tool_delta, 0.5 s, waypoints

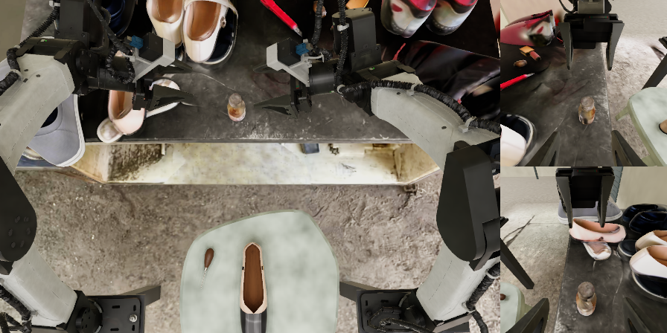R 22 619 301, -95 31 -1, -1 0 100, 69. L -112 604 302, 93 37 5, 6 -1 -100, 49. Camera 1251, 1 97 24, 100 -1 0

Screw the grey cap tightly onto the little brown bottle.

done
